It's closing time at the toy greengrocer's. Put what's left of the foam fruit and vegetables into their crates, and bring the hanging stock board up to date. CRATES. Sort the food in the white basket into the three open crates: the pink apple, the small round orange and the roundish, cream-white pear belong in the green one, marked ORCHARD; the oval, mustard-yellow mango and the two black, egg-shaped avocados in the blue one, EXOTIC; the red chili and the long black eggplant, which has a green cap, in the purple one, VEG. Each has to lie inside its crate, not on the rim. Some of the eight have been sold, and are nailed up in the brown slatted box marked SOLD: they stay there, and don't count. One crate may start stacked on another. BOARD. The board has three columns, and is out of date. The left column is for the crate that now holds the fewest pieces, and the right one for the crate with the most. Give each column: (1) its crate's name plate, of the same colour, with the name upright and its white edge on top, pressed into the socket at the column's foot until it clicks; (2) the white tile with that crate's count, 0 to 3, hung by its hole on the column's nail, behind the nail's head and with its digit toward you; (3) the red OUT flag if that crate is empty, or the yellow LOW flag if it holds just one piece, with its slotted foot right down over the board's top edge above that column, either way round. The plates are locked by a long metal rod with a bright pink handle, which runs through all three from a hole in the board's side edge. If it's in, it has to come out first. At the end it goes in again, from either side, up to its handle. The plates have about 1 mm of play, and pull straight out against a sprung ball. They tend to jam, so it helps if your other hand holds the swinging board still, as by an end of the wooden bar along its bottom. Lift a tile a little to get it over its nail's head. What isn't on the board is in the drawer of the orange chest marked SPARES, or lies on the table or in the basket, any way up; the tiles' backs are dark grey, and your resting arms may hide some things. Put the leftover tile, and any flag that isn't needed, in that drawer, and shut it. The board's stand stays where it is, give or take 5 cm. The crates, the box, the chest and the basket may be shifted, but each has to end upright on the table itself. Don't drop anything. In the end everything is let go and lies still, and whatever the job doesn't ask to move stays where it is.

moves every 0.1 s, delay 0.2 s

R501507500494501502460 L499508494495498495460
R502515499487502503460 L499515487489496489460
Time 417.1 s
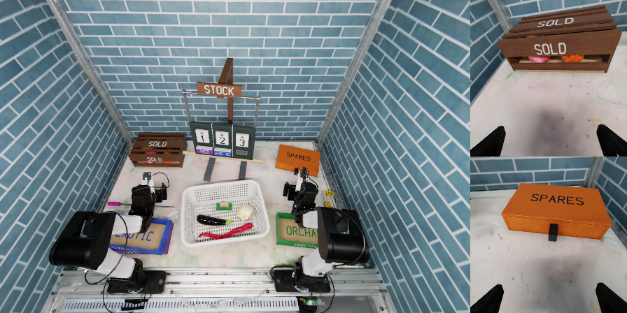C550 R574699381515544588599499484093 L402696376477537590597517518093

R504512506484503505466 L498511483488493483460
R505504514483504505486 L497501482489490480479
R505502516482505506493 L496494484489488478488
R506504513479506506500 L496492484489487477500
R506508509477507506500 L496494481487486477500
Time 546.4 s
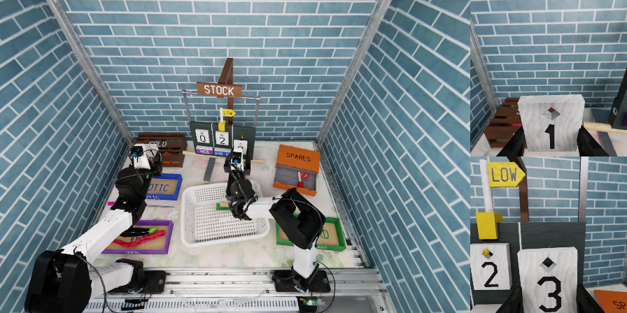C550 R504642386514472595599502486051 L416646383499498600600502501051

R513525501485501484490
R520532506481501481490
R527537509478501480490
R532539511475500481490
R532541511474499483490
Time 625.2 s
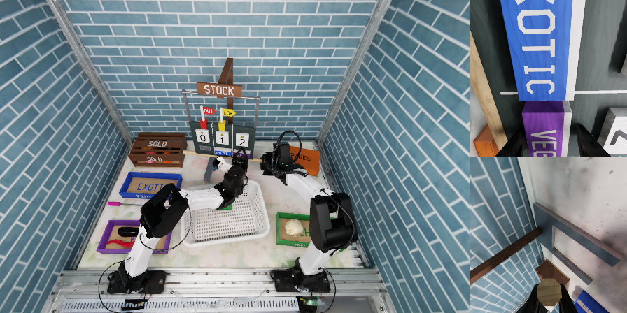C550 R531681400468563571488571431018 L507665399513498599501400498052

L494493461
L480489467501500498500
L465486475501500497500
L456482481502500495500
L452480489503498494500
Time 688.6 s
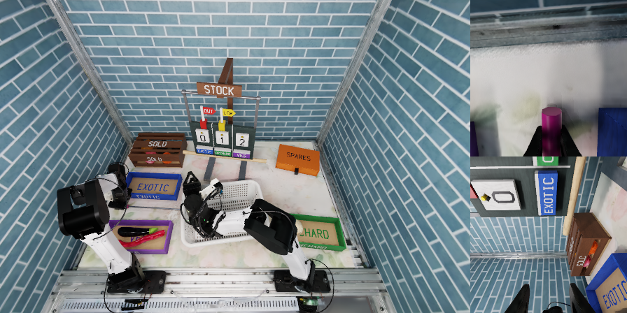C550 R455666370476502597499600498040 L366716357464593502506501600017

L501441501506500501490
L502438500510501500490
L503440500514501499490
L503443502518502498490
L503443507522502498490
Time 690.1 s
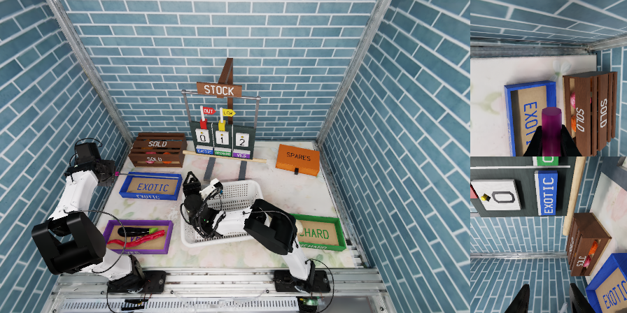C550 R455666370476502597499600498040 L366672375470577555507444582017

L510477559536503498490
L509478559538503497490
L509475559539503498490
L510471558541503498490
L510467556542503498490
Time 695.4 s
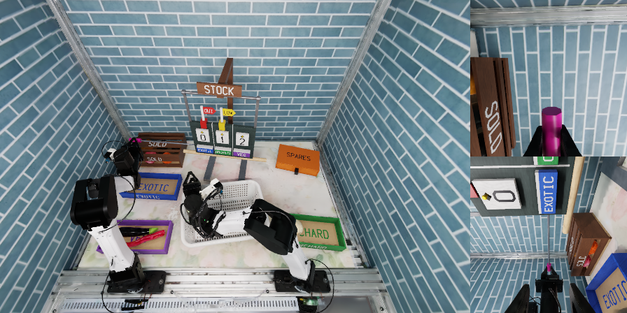C550 R455666370476502597499600498040 L380667419475500597501400501017

L510497501500504501490
L510497501500504500490
L509498501500503500490
L509499502500503500490
L509499502500503500490
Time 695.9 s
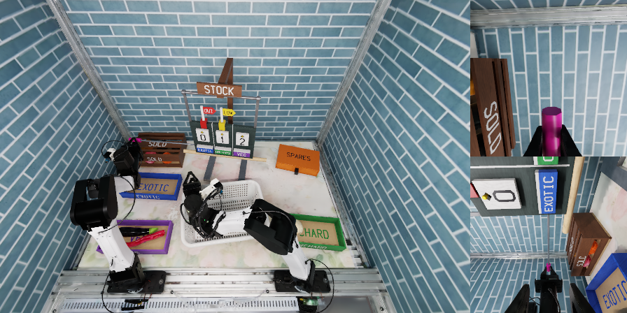C550 R455666370476502597499600498040 L380666419475500597502400501017

L509499502501503500490
L508499502501503500490
L508499502501503500490
L508499502501503500490
L508499502501503500490
L507499502501503500490
L507499502
L507499502
L507499501
L507499501
L507499501
L506499501
L507499501
L507500501
L503499502
L500499502
L497499502
L496499502
L493499503
L491498503
L488498503
L489498504
L489498503
L489498503
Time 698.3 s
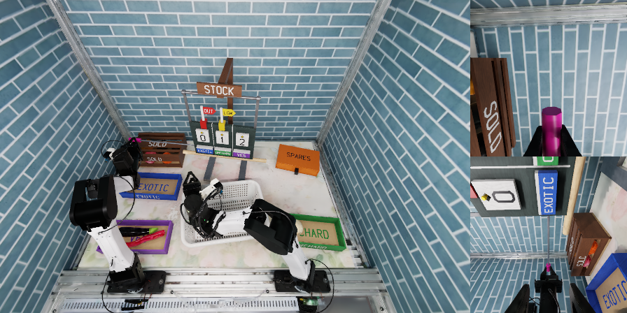C550 R455666370476502597499600498040 L380666419477500597502400501017

L489498503
L489498503
L489498503
L489499503
L489500502
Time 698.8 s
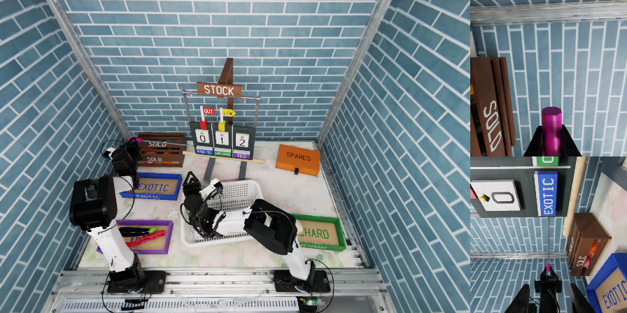C550 R455666370476502597499600498040 L380666419479500598503400501017

L487503501499495499490
L483505499499492499490
L482504498499491499490
L483504497499492499490
L486502497499493500490
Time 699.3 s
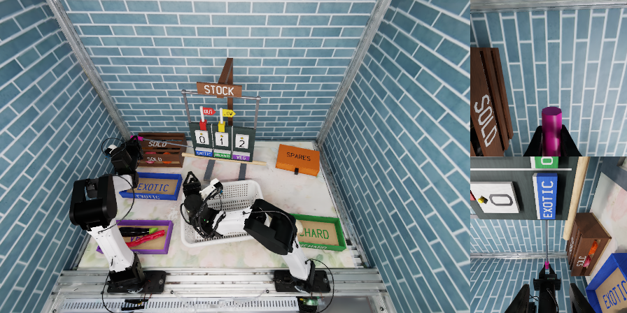C550 R455666370476502597499600498040 L382665421485499599502400499017

L488502497499494500490
L490502498499495500490
L493502498499497500490
L497502499
hold
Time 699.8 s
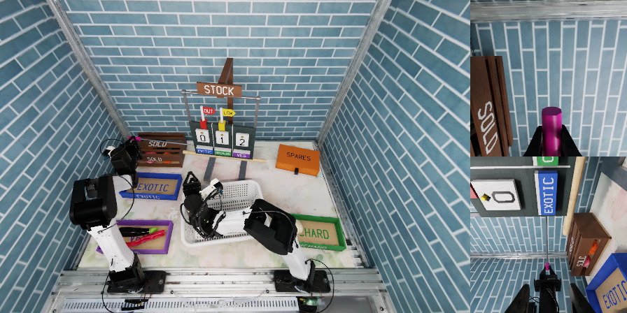C550 R455666370476502597499600498040 L379665421479499598501400499017

hold
hold
hold
hold
hold
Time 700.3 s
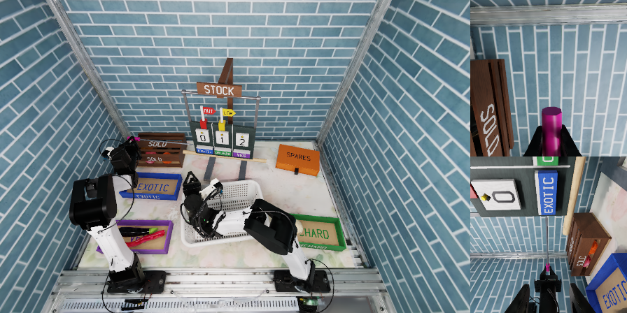C550 R455666370476502597499600498040 L378666420478500598501400500017

hold
L504499500
L507498500
L507498500
L508498499
L510498499
L512498499
L513498498
L513498497
L512498496
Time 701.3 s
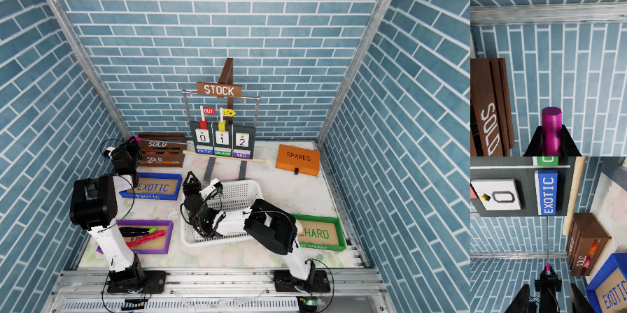C550 R455666370476502597499600498040 L379666421478500598501400501017

L510498496
L510498496
L510498496
L510498496
L510498496
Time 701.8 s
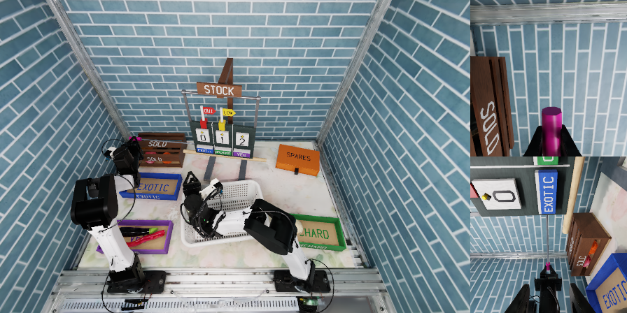C550 R455666370476502597499600498040 L380666421477500597501400501017

L509496497
L509494499501503501490
L509494500501503501490
L509495501501504501490
L509497501501504500490
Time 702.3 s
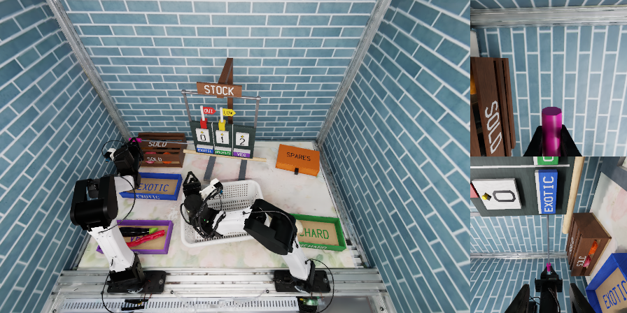C550 R455666370476502597499600498040 L380666419475501597501400501017

L509498501501504500490
L508499501501504500490
L508499501501504500490
L508499502501504500490
L508499502501503500490
L508499502501503500490
L507499502501503500490
L507499502500503499490
L507500502500503499490
L507500502500503499490
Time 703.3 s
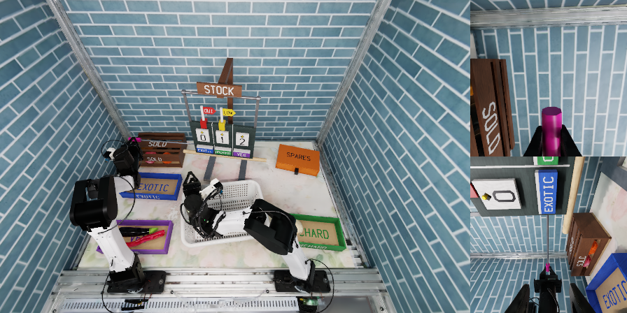C550 R455666370476502597499600498040 L380665419475500597502400501018

L507500502500503499490
L507500502500503499490
L507500502500503499490
L507500502500503499490
L507500502500503499490
L507500502500503499490
L504500501
L501500501
L498500500
L496500500
L496500500
L496500500
L496500500
L497500500
L497500500
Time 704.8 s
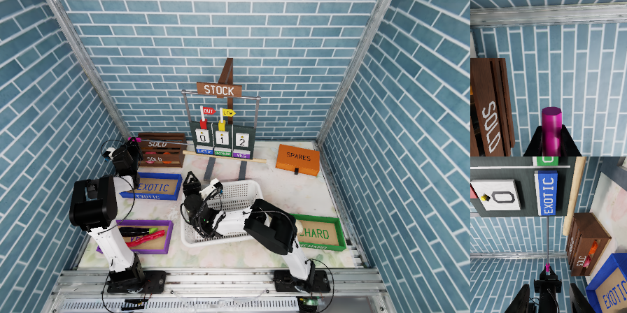C550 R455666370476502597499600498040 L380665419477500597502400501018

L497500500
L497500500
L497500500
L497500500
L497500500
